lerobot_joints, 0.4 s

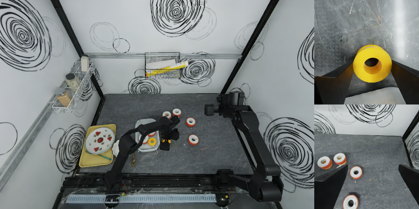R joints 1 70 75 -45 -1 -1, 351 -293 308, 77 4 -64, 5 -100 0, 85. L joints -48 124 91 -54 4 52, 266 -14 26, -3 -9 -100, -98 18 1, 53. Camera -123 58 896, 64 -1 -77, -1 -100 0
{"right_j1.pos": 1.4, "right_j2.pos": 69.7, "right_j3.pos": 75.1, "right_j4.pos": -45.0, "right_j5.pos": -1.1, "right_j6.pos": -1.0, "right_grip.pos": 99, "left_j1.pos": -48.3, "left_j2.pos": 123.8, "left_j3.pos": 90.5, "left_j4.pos": -54.2, "left_j5.pos": 4.4, "left_j6.pos": 51.8, "left_grip.pos": 61}

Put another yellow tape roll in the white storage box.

{"right_j1.pos": 1.4, "right_j2.pos": 69.7, "right_j3.pos": 75.1, "right_j4.pos": -45.0, "right_j5.pos": -1.1, "right_j6.pos": -1.0, "right_grip.pos": 99, "left_j1.pos": -47.6, "left_j2.pos": 119.8, "left_j3.pos": 96.1, "left_j4.pos": -63.5, "left_j5.pos": 4.5, "left_j6.pos": 48.9, "left_grip.pos": 49}
